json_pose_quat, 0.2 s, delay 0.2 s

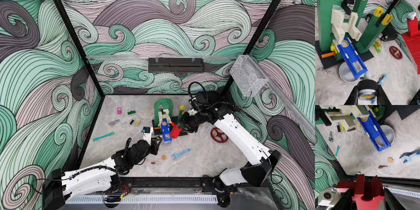R 244 -70 260, 14 54 -83, -42 -72 -55, 46. L 199 52 190, 69 -61 -39, -43 -78 45, 27. Camera -126 57 887, 64 0 -76, 0 -100 0
{"right": {"position": [0.244, -0.070, 0.260], "rotation": [0.294, -0.928, 0.228, -0.004], "gripper": 0.046}, "left": {"position": [0.199, 0.052, 0.190], "rotation": [0.319, 0.830, -0.086, 0.450], "gripper": 0.027}}

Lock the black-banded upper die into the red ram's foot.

{"right": {"position": [0.243, -0.070, 0.259], "rotation": [0.293, -0.929, 0.228, -0.002], "gripper": 0.000}, "left": {"position": [0.158, 0.033, 0.226], "rotation": [0.449, 0.776, 0.048, 0.440], "gripper": 0.000}}
